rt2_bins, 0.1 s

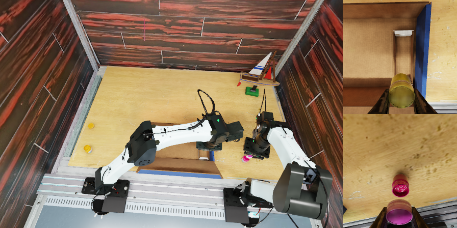R 175 -325 78, -1 0 -100, -29 -96 0, 31. L 192 -120 115, 26 1 -96, -1 -100 -2, 31. Camera -159 16 883, 55 3 -84, 7 -100 1

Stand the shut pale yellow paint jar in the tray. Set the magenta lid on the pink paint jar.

0 128 128 128 128 128 128 202 128 129 128 129 128 128 200
